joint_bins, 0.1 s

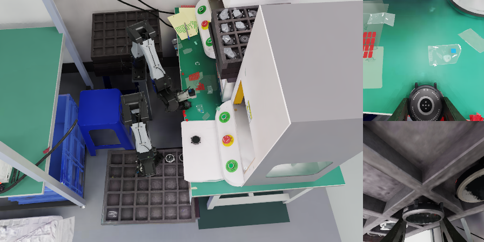R joints -82 114 42 -31 -15 55, 71 -361 -82, 22 24 -94, -67 74 3, 45. L joints -65 107 55 -21 -38 -62, 242 -117 15, 65 6 -76, 5 -100 -3, 45. Camera 152 -873 1353, 4 44 -90, 100 -8 0

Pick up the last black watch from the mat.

130 118 131 115 129 126 107 131 120 127 122 140 124 107
